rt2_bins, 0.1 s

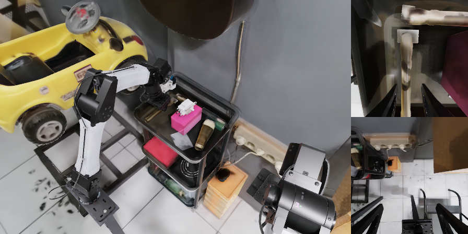R 278 -221 300, 47 -2 -88, -3 -100 1, 95. L 441 348 51, 23 0 -97, 5 -100 1, 44. Camera -34 -174 862, 46 42 -78, 67 -74 0

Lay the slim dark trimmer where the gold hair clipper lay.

0 128 128 128 128 128 128 0 116 121 144 129 124 128 137
